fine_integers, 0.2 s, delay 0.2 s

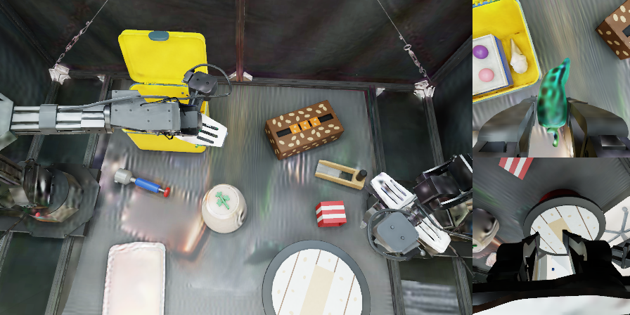R -80 -280 251, -28 29 -91, -76 -65 2, 29. L 138 78 190, 35 -12 -93, -29 -96 1, 31. Camera -189 -24 871, 37 2 -93, 6 -100 0
-7981,-27966,25093,-26586,12351,5752,2869,13779,7805,19028,29902,-4412,5763,3053

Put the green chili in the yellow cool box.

-13171,-29163,24715,-26875,13743,5785,2982,18563,11077,18974,30678,-2046,5268,1678
